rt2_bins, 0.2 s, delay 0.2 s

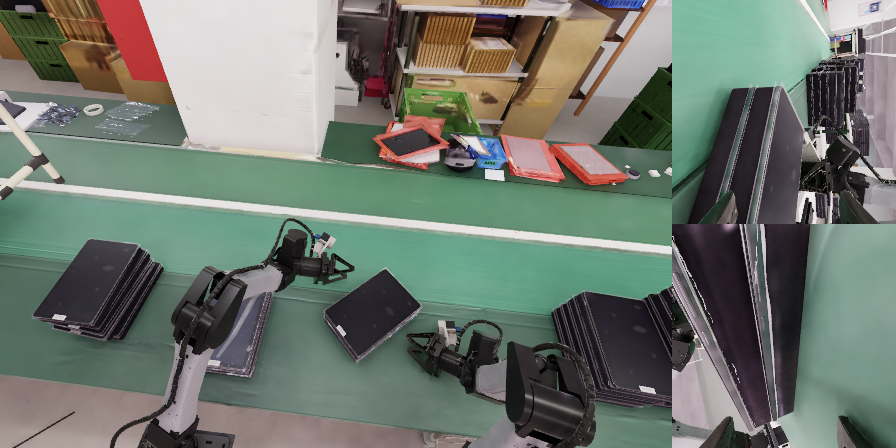R 291 -219 33, 45 83 -33, -22 -25 -94, 61. L 456 -23 107, 13 -95 -27, -16 -29 94, 61. Camera -42 -14 890, 66 4 -75, 10 -99 3

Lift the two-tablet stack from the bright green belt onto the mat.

0 122 137 126 128 127 128 86 130 127 121 126 127 118 85
